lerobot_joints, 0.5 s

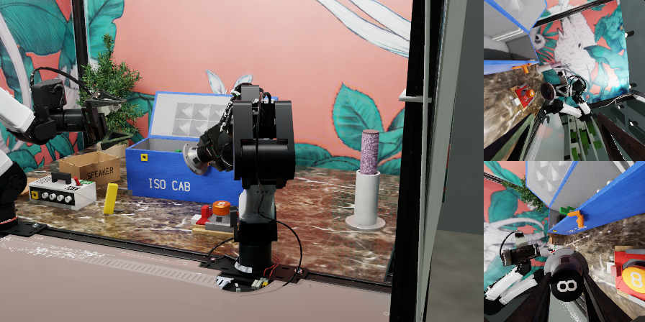R joints 23 37 26 -13 -31 55, 200 -120 172, 49 77 -41, 7 -50 -86, 42. L joints -19 59 15 51 61 -81, 209 98 232, 24 -97 6, -28 -1 96, 91. Camera -973 -642 518, 90 34 -27, 35 -94 0
{"right_j1.pos": 23.1, "right_j2.pos": 37.2, "right_j3.pos": 25.8, "right_j4.pos": -13.2, "right_j5.pos": -30.9, "right_j6.pos": 54.9, "right_grip.pos": 45, "left_j1.pos": -18.6, "left_j2.pos": 58.6, "left_j3.pos": 15.0, "left_j4.pos": 51.4, "left_j5.pos": 60.6, "left_j6.pos": -80.5, "left_grip.pos": 98}

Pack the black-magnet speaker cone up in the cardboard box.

{"right_j1.pos": 34.6, "right_j2.pos": 76.6, "right_j3.pos": 31.3, "right_j4.pos": 50.7, "right_j5.pos": -45.6, "right_j6.pos": 80.4, "right_grip.pos": 0, "left_j1.pos": -18.6, "left_j2.pos": 58.6, "left_j3.pos": 15.0, "left_j4.pos": 51.4, "left_j5.pos": 60.6, "left_j6.pos": -80.5, "left_grip.pos": 100}
